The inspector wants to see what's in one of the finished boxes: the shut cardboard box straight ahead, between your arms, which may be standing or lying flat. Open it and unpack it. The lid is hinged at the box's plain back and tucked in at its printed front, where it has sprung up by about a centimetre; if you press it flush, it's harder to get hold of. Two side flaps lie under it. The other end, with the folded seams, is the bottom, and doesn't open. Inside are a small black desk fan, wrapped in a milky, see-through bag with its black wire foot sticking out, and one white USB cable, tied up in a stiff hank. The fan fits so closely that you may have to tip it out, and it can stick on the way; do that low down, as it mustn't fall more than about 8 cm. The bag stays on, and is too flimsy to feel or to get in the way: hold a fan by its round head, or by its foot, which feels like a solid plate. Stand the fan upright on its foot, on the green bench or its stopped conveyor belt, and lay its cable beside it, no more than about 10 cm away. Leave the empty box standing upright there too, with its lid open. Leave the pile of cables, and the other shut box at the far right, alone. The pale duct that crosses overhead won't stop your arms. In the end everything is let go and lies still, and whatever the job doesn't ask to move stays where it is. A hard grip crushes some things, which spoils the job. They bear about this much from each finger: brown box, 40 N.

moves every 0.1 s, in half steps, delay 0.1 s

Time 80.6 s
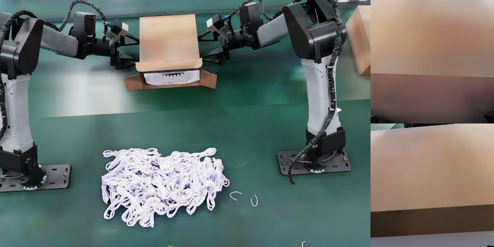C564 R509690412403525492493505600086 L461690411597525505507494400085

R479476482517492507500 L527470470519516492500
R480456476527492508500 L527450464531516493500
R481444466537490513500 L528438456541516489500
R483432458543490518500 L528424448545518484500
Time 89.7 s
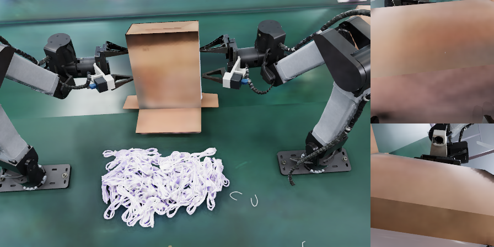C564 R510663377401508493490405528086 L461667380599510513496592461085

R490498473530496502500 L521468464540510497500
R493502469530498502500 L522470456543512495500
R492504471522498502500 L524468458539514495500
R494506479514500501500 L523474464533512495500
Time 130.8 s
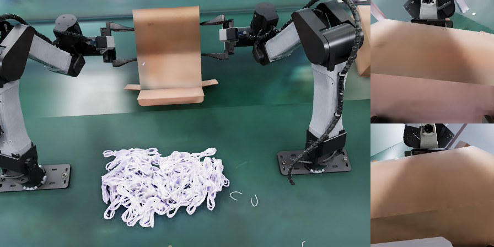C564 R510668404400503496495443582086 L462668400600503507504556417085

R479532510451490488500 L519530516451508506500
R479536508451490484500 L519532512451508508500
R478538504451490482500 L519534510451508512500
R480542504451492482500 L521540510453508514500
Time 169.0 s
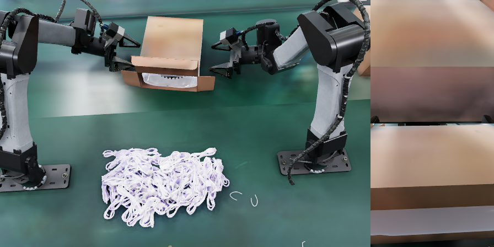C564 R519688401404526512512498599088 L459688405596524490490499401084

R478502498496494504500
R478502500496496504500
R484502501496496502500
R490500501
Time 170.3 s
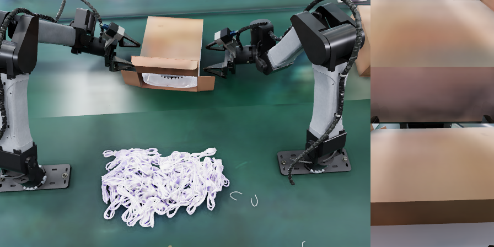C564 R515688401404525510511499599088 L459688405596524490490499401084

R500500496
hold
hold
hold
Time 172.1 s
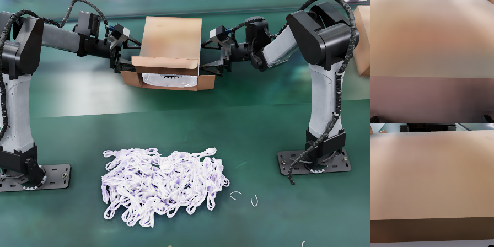C564 R511688403403524507507500600088 L463689405597525492493496400084

R482502495 L526486496508506499500
R482502495 L526486496508506499500
R482502495 L526486496508506499500
R482502495 L526486496508506499500
R482502495 L526486496508506499500
R482502495 L526486496508506499500
R482502495 L528486496508506499500
R482502495 L526486496508506499500
R482502495 L526486496508506499500
R482502495 L526486496508506499500
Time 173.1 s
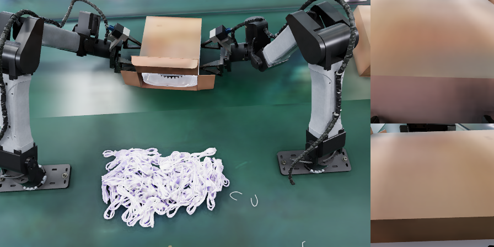C564 R511688403403524507507501600088 L463689405597525493493496400085

R482502495 L526486496508506499500
R482502495 L526486496508506499500
R481480492488498503500 L523464492496504496500
R479458490475500506500 L521442490482502495500
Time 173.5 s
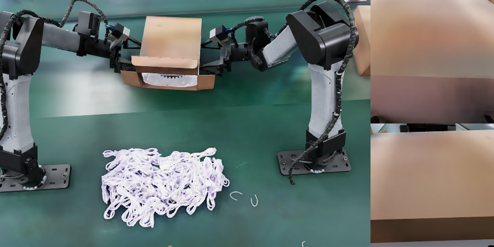C564 R511688403403524507507501600088 L463690405597525492493495400085

R477442484467498511500 L522428482471500492500
R478426480465496515500 L522412472465500487500
R478410476466494519500 L523398464465500485500
R478400472466494519500 L524388456465500481500
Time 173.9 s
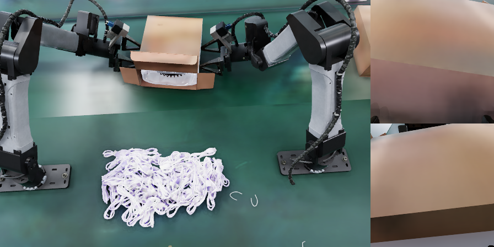C564 R511687401403524504509521597088 L462688405597524494499479402085

R480402470468494519500 L526390452466502479500
R481406466468494519500 L526396450466502479500
R481414462470496520500 L526404448468502479500
R483418460470496520500 L527408446467500481500
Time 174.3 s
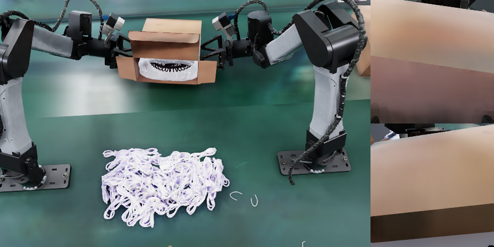C564 R511679399401517499506544590088 L462680401598517495503457410085

R483418458470496518500 L527408446469498483500
R483416460470498518500 L526406448471496484500
R483418458471500516500 L524408450473496484500
R484424456471500514500 L524414450473494486500
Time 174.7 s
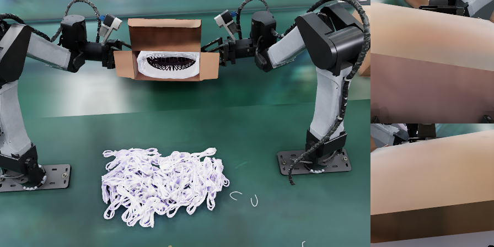C564 R511673394401511495503563578088 L462674394599510496503437423085

R484430456469500511500 L522420452473492488500
R486432457469502511500 L522424452473490488500
R486436457469502509500 L520428453473488490500
R485438459469502509500 L520432455473486490500
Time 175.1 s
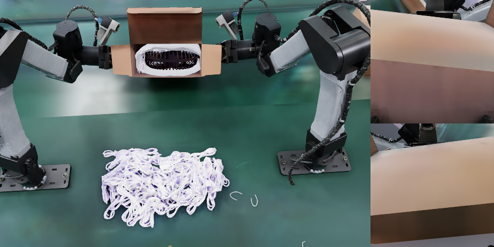C564 R511667387400506492500580559088 L463668386600505498503420440085

R485444467469502507500 L519438465471488492500
R484450473469504506500 L518444473471490492500
R484454477468504503500 L518450477468492493500
R484458477468502503500 L518454475468494493500
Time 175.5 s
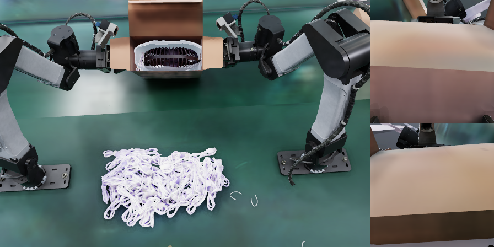C564 R511665384400504491500590543088 L463665383600504501504410456085

R482464495468502503500 L519460490468496493500
R481472506468502503500 L517466507466496493500
R478476518468502503500 L518472520466498493500
R477480530468502503500 L517476532466498493500
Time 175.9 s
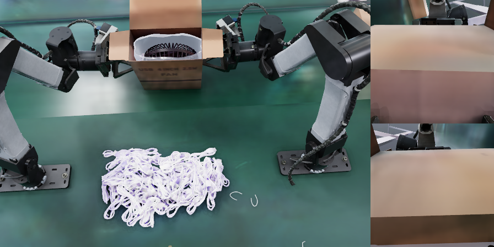C564 R511663384400504492502598522088 L463664382600504502504403478085

R477486532472500502500 L517482538470498494500
R476490524478500502500 L516486529476500494500
R477488512484498503500 L516484521482500495500
R475490506488496503500 L517482515488502495500
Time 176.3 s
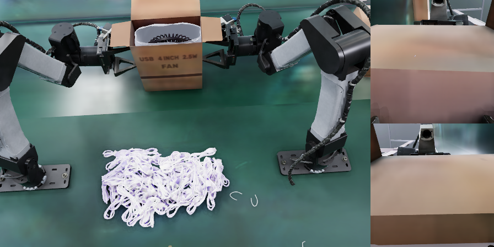C564 R511665391400504494503600503088 L463665387600504504504400498085

R476486498496494504500 L517478509
R477490492502494504500 L516484503
R477496486506494504500 L516492497506502495500
R477502482508494505500 L516498497508502495500
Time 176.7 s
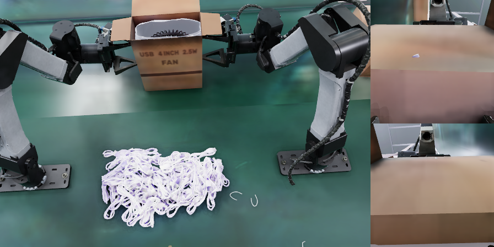C564 R511665393400503495503600496088 L463665390600503504503400504085

R477506484508494505500 L516502495506502495500
R477504484506494504500 L514500495
R477502484504494502500 L514500495
R477500484 L514498495
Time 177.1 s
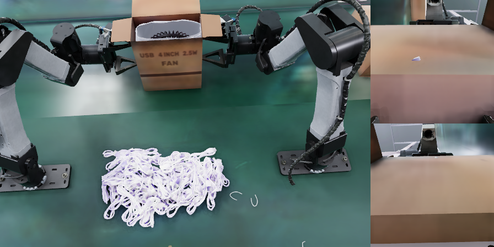C564 R511666393400501494501600498088 L463666390600501503501400501085

R479500484 L514498495
R479500486 L514498495
R479500486 L514498495
R477500484 L514498495
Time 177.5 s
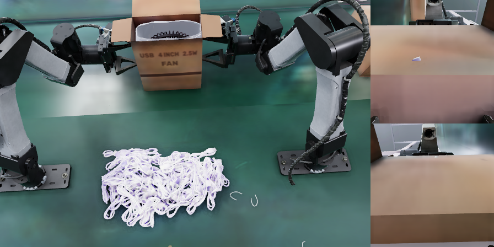C564 R511666393400501494501600498088 L463666390600500503500400502085

R479500484 L512498495
R479500486 L512498495
R479500486 L512498495
R479500486 L512498495
R479500486 L512498495
R479500484 L512498495
R501498484502500502500 L497496494502496500500
R525498486502502504500 L481496490502494498500
R545498484 L461496487502494498500
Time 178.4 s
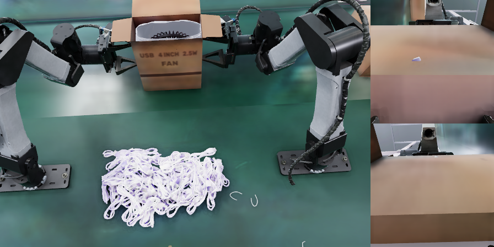C564 R511666392400501494501600497088 L463666390600500503500400502085

R559494491506502502500 L445494487502494498500
R558490497508504503500 L440486493506496499500
R540484499556504507500 L452478500554496500500
R519478494603502511500 L468474495600498502500
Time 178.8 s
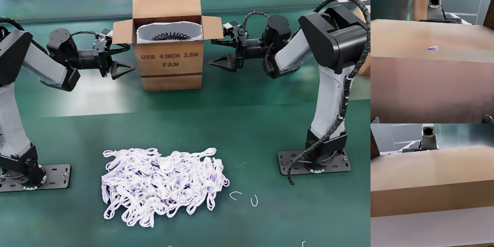C564 R518669391400501493502600494088 L459669388600501505501400504085

R508474495643502514500 L479474492638500503500
R506474495661502513500 L481476492658500505500
R506478497671504514500 L480478494668498506500
R506480497673504514500 L480478496672498506500
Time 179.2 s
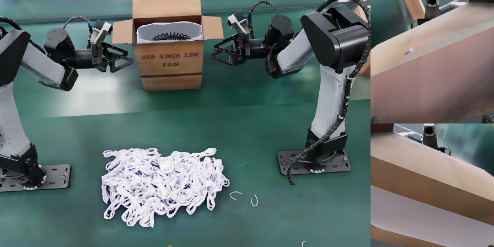C564 R519668391400501493497588548088 L458668388600501504503413451085

R506480497675504514500 L480478496674498506500
R506480499675504514500 L480478496676498507500
R506480499675504514500 L480478496676498507500
R506480499675504514500 L480478496676498507500
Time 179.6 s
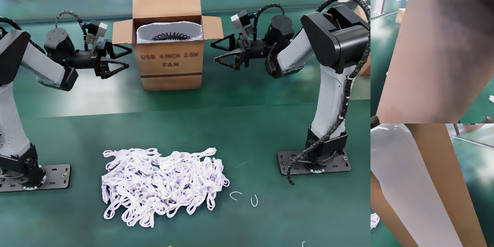C564 R519668391400501493493528596088 L458668388600501504504472404085

R506480499675504514500 L480478496676498507500
R506480499675504514500 L480480496674498506500
R506480499675504514500 L480480496674498506500
R506480499675504514500 L480480496674498506500
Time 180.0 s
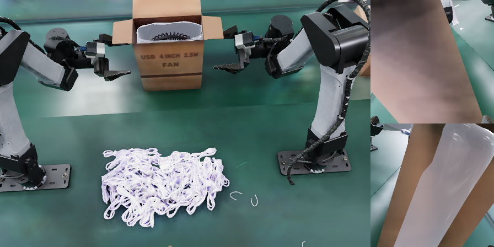C564 R519668391400501493493443582088 L458668387600501504502557418085

R506480499673504514500 L480480496674498506500
R504480498673504514500 L480480496672496506500
R492478497627504513500 L492478497626496502500
R484478497584504509500 L502476498582496501500
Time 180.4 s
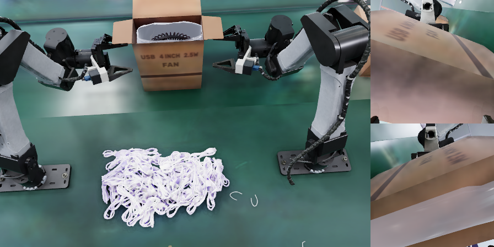C564 R519668391400501493497404528088 L458668387600501504500596473085

R478476498546506508500 L508478499544496500500
R478476500528506506500 L510480501526496500500
R485478509518508505500 L501480506516496499500
R487480513514510503500 L499478510510494499500
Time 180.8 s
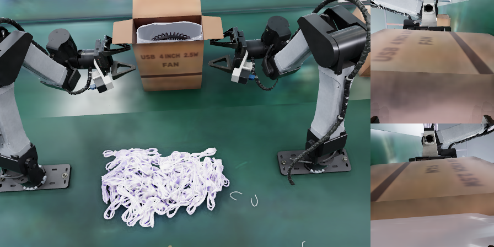C564 R516667389400500490499400506088 L461667386600500503500600496085

R487480513510510503500 L501480510508494499500
R483482511508510503500 L503482508506494499500
R481482510506510502500 L505482508504494498500
R487484513506510502500 L499484510504494498500
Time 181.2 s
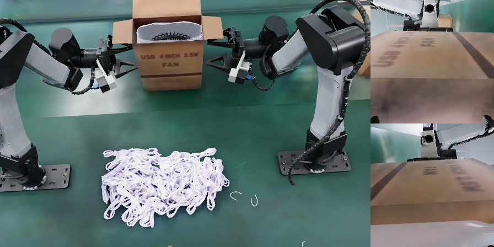C564 R514666389400500490500400503088 L463666386600500503500600498085

R493486513506510502500 L493486509502494498500
R499488514504510502500 L489488509502494498500
R499488512504510502500 L489488509502494498500
R499488512504508502500 L489488509502494500500
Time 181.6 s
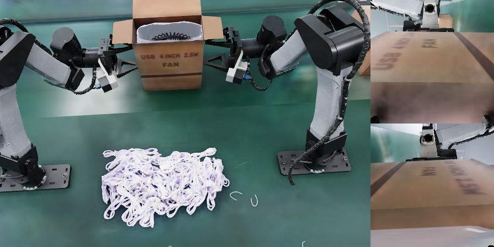C564 R513665389400500491500400502088 L464666386600499503501600499085

R499488512504508502500 L489488509502494500500
R499488510504506502500 L489488509502494500500
R500488506504506502500 L492488505
R500490504 L494490503
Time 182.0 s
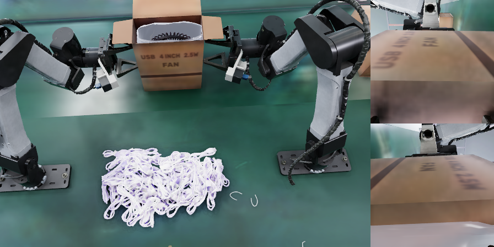C564 R513665390400499494500400502088 L464665387600499504501600499085

R500490500 L494496501
R500492498 L494502500
R500494496 L494506500
R500498496 L496504498
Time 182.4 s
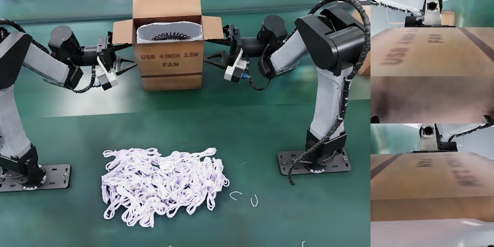C564 R513664391400499495501400500088 L463664387600499505501600500085

L498502496
R502504498 L500502496
R502504498
R502504498
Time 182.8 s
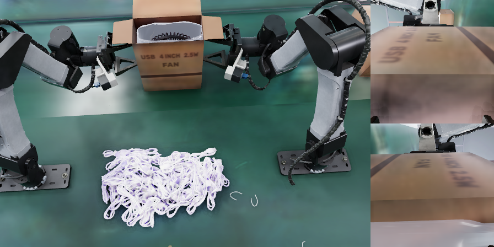C564 R513664391400499495501400500088 L463664387600500506500600500085

R502504498
R502504498
R502504498
R502504498
R500502498
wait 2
R494502500 L506500500
R488502501500498498500 L510500503
R488502501 L510500503
R484500499 L514500499500502498500
R482496499502498498500 L518498497
R482494499 L520498496502504498500
R482492499504498500500 L520500496
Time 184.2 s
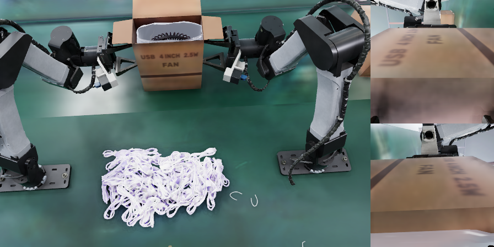C564 R511665390400500494500400502088 L464664387600499505501600500085

R482492499 L518500499
R484492499 L516500499
R484492499 L516500499
R484492499 L516500499
R484492499 L516500499
R484492499 L516500499
R484492501 L516500499
R484492501 L516500499
R484492499 L516500499
R484492499 L516500499
R484492499 L516500499
R484494499 L514500499
R484494499 L516500499
R484490505496498500500 L516496503492504499500
R481486510488498499500 L515492509484504499500
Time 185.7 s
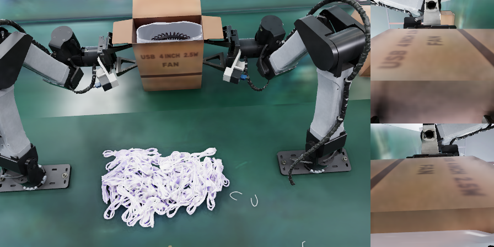C564 R511665390400500494500400502088 L464664387600499505501600500085

R480482524478498498500 L516490523474504498500
R479480530468496499500 L515488531468506497500
R477482540462494499500 L515488541460506497500
R474486544456494498500 L514490543454508496500
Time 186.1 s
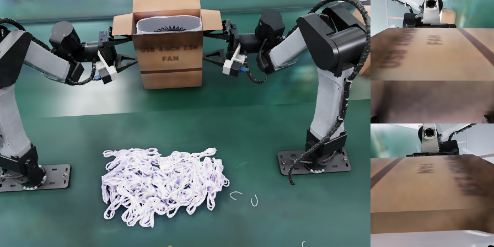C564 R511663395400500495499401513088 L464662392600499506502599488085

R472492546452492498500 L514496545450508498500
R472498544448492498500 L516500545446510498500
R470502544448492498500 L516502544446510498500
R468504544446492498500 L518504544444508497500
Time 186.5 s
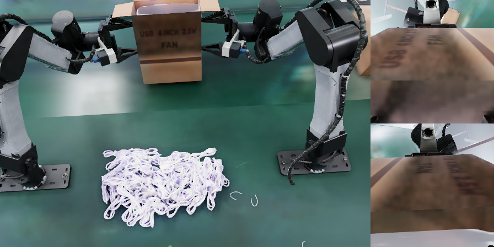C564 R511662405400500495498408538088 L463662402600498506504593463085

R468508544446492498500 L518510544444508497500
R466514541446492498500 L520514544444508497500
R467512539448492498500 L521512540444508497500
R465510537448492498500 L523510538446508498500
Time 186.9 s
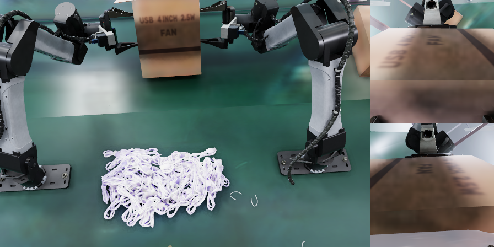C564 R510663413400500495497418558088 L462663411600498506505582443085

R465502531450492500500 L523502532446508496500
R466496527450494500500 L526494528448508496500
R467492509450496498500 L525490510448508496500
R468488495448496498500 L527486494446508498500
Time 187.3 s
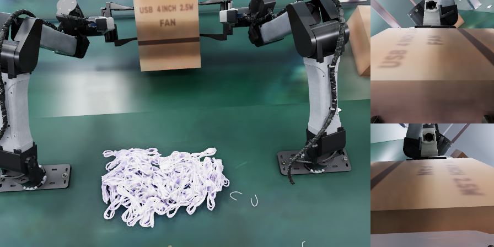C564 R509663420400499493495437578088 L462663418600497505506563423085

R469486483446496498500 L528482482446506498500
R470478477446496498500 L526476474446506498500
R473468466446496498500 L525462462446506498500
R474456452446496498500 L526450450446506498500
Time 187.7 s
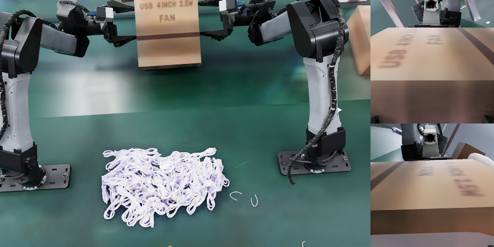C564 R509664420400499493494458590088 L462664418600498505506543410085

R476442446448496498500 L527434444448508496500
R477434444452496498500 L527428444450508496500
R476438446450496498500 L525434446450508496500
R476450448448494498500 L524442448446508496500
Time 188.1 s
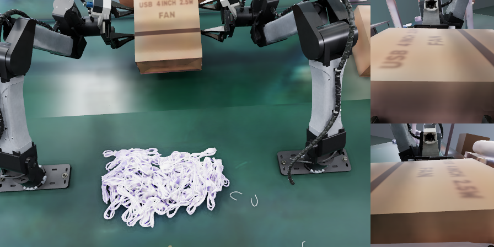C564 R509658414400499494494483598088 L462658412600498505506518402085

R478456456446494498500 L524446454446506498500
R477458460446494498500 L523448460444506497500
R477462464446494498500 L523452466446506498500
R477464468446494498500 L521454470446508498500
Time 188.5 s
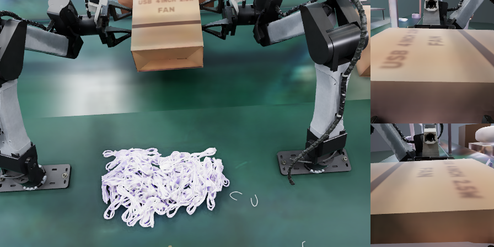C564 R510652411400498494494509599088 L462653408600498505505491401085

R476474480444492497500 L520466482446508498500
R475482488444492495500 L519474492444508497500
R474486504444492495500 L519478508444508497500
R472482518446492498500 L518476522446508496500
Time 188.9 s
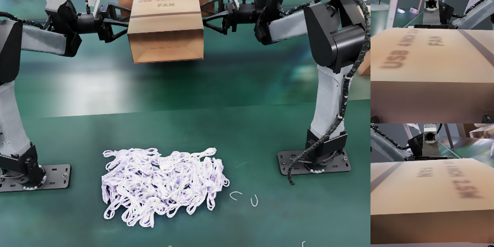C564 R510650411400499495495540592088 L462650408600498505504460408085

R471486530450492498500 L519480534450508496500
R471504534448490498500 L519500538448508498500
R469524530448490496500 L517516534450508500500
R470528524454488494500 L518518528456508500500
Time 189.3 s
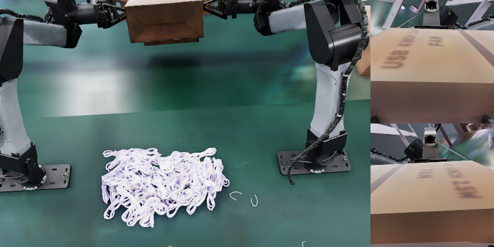C564 R509647418400498497496557582088 L462648415600497506503443418085

R471522516464488495500 L518514522464508499500
R473516512472490498500 L519508518474508500500
R473514506478490498500 L519506512480508500500
R474514502482490499500 L519508508484508501500
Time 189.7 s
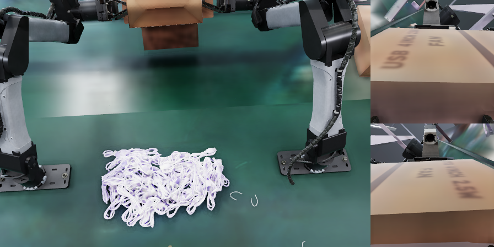C564 R509650423400499497497571571088 L462650420600498506503429430085

R472514502486490499500 L519508508486508499500
R472512502488490499500 L520508506488508499500
R472512500490490499500 L520506504490508499500
R472510496492490499500 L520504502494506500500
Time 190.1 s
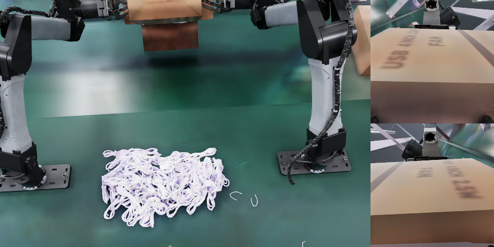C564 R509651426400499496497576564088 L462652423600498506502423436085

R473506492496490502500 L520500498496506500500
R473504490498490502500 L520500496500506500500
R473506488500492502500 L521500494500506500500
R473504488504492502500 L521498494504506500500
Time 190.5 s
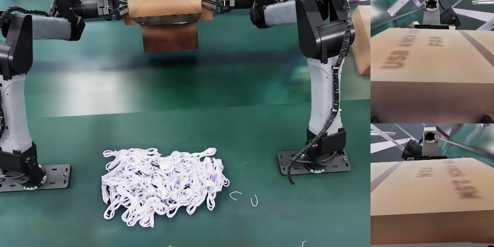C564 R509652427400500496497579561088 L461652424600498506502421439085

R473502486504492502500 L521498492504506500500
R473502486506492502500 L521498492504506500500
R473502486506492502500 L521498492504506498500
R473502486506492502500 L521498492506506499500
